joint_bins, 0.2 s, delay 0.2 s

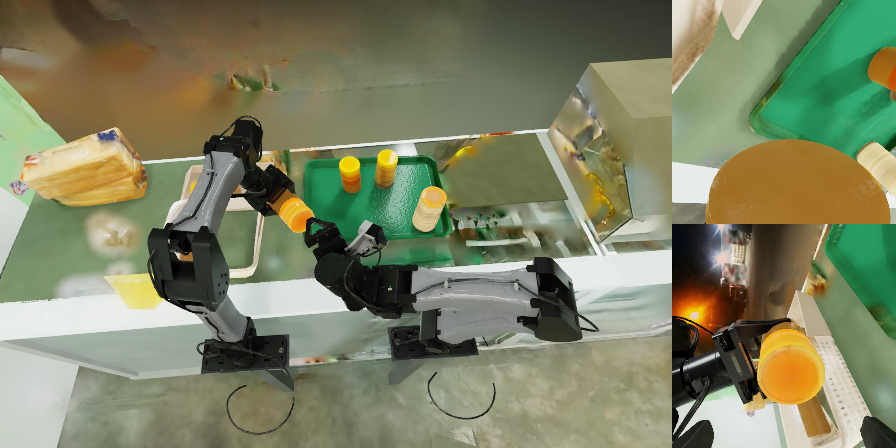R joints 77 58 40 -9 51 104, 190 28 228, 88 37 -31, -22 -25 -94, 89. L joints -9 95 86 -70 22 -50, 325 116 169, 12 -38 -92, 61 -70 37, 58. Camera -175 2 897, 50 -1 -86, -6 -100 -2

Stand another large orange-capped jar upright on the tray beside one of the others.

129 128 128 127 128 128 246 126 127 127 131 129 124 132
